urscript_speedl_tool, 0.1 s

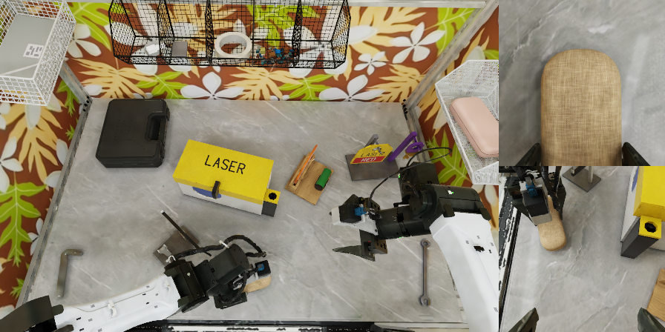R 198 631 164, -74 67 3, 4 0 100, 78. L -13 796 80, 44 89 10, 26 -2 -97, 61. Camera 834, 1 89 46, 100 -1 0

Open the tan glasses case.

speedl(in_tool([0.000, 0.000, 0.000, 0.00, 0.00, 0.00]), a=5) # right
rq_move(45) # right
speedl(in_tool([0.013, 0.002, -0.024, 0.00, 0.00, 0.00]), a=5) # left
rq_move(99) # left
